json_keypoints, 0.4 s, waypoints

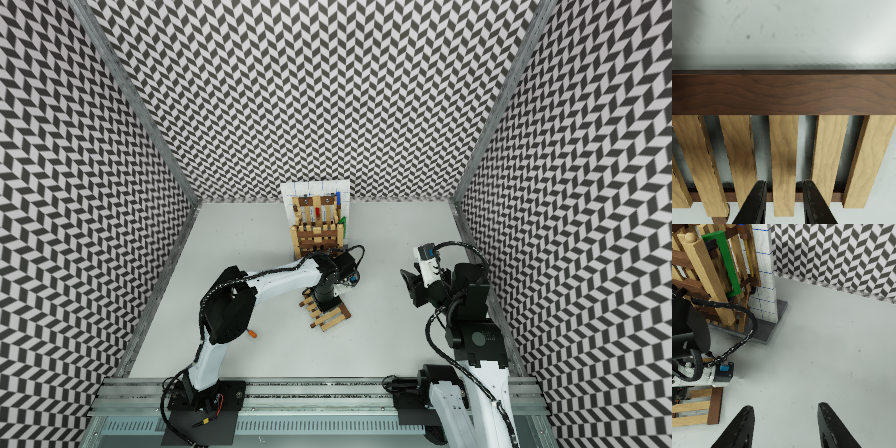R 239 -244 268, 82 37 -44, 41 -91 1, 38. L 243 -15 35, -1 3 -100, -86 -50 -1, 22. Camera -113 -59 887, 63 1 -77, 0 -100 -1
{"right": {"points": [140.6, -288.2, 321.0, 227.3, -218.1, 268.1, 250.9, -270.6, 268.5]}, "left": {"points": [244.6, -18.6, 155.3, 225.5, -25.1, 35.2, 261.4, -4.2, 35.6]}}

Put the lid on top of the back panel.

{"right": {"points": [140.7, -288.3, 321.0, 227.2, -217.9, 268.1, 251.0, -270.8, 268.4]}, "left": {"points": [245.7, -17.9, 140.0, 225.4, -24.5, 20.0, 261.7, -3.4, 20.1]}}
